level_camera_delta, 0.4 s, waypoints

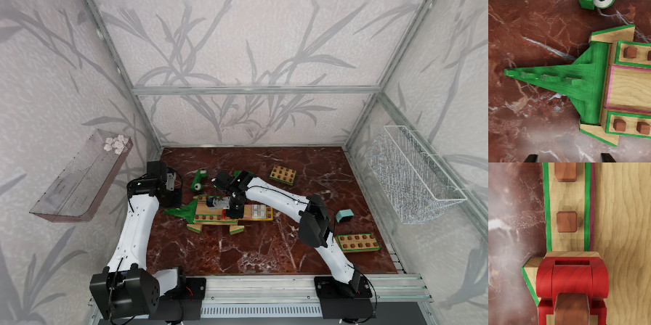R -52 779 369, -18 98 1, 5 0 100, 31. L -280 696 382, -3 93 36, 100 0 9, 37. Camera 886, -1 77 64, 100 1 0

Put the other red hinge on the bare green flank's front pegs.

R499503496501500500469 L500500500500500500499
